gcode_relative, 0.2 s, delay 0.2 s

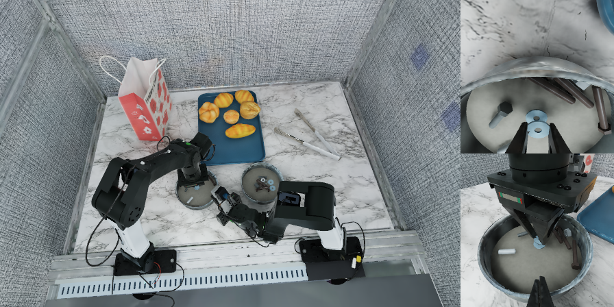R 192 71 51, 67 68 -29, 71 -71 -3, 0. L 261 137 29, 1 0 -100, 16 -99 0, 20. Camera -142 14 935, 50 -1 -87, -6 -100 -2

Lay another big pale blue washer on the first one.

T1 G91 G1 X0.6 Y0.0 Z0.0
T2 G91 G1 X-0.5 Y1.2 Z-2.6 A0.6 B1.0 C0.1 S14.0
